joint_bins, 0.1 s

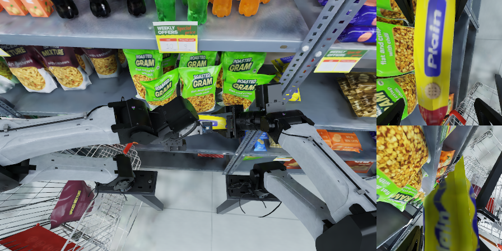R joints 11 46 29 -35 -44 93, 183 -76 145, 30 76 -57, -81 -12 -58, 54. L joints -68 55 43 -48 -25 30, 155 40 156, 56 -26 -78, -82 -7 -57, 94. Camera -139 3 651, 51 2 -86, 5 -100 0

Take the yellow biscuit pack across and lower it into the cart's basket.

128 128 128 128 128 128 116 130 132 126 133 130 130 255
